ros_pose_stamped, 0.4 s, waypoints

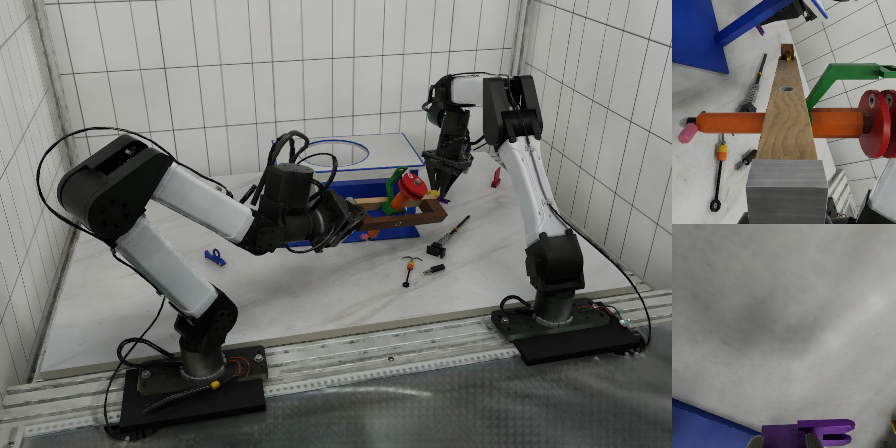R 441 -260 52, -12 20 -97, -80 -60 -3, 18. L 176 9 158, 48 -83 -27, -31 -45 84, 24. Camera -759 259 685, 85 -19 -49, -22 -98 0
right_pose: {position: {x: 0.4412, y: -0.2596, z: 0.0522}, orientation: {x: -0.889, y: 0.442, z: 0.101, w: 0.065}}
right_gripper: {position: 0.0181}
left_pose: {position: {x: 0.1758, y: 0.0093, z: 0.1579}, orientation: {x: 0.796, y: 0.002, z: 0.302, w: 0.525}}
left_gripper: {position: 0.0239}

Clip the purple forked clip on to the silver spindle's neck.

right_pose: {position: {x: 0.3571, y: -0.3267, z: 0.0519}, orientation: {x: -0.973, y: 0.190, z: 0.126, w: 0.026}}
right_gripper: {position: 0.0000}
left_pose: {position: {x: 0.1758, y: 0.0094, z: 0.1576}, orientation: {x: 0.796, y: 0.003, z: 0.302, w: 0.524}}
left_gripper: {position: 0.0000}
